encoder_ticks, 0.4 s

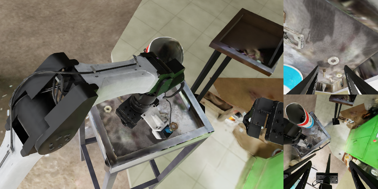R joints -12 76 97 -84 -7 -11, 272 -267 310, 48 2 -87, 1 -100 -2, 95. L joints -37 127 102 -63 -6 82, 355 -12 34, 8 8 -99, -87 48 -3, 64. Camera -3 -3 694, 56 -2 -83, 23 -96 18
1915,2908,3154,1096,1971,1927,95,1631,3498,3203,1327,1977,2979,64

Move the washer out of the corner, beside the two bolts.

1915,2908,3154,1096,1971,1927,95,1625,3520,3181,1354,1964,2979,65
